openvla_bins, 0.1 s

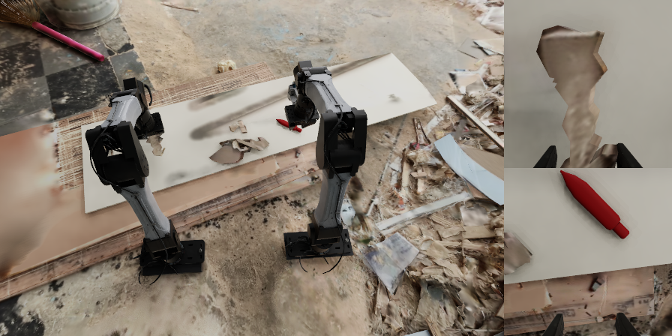R 158 -147 960, -5 40 92, 98 -16 12, 44. L -362 -124 996, -9 27 96, 94 -30 17, 50. Camera 891, -1 -47 -88

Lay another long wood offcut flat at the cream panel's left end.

120 127 129 128 127 127 118 125 131 132 128 129 128 119
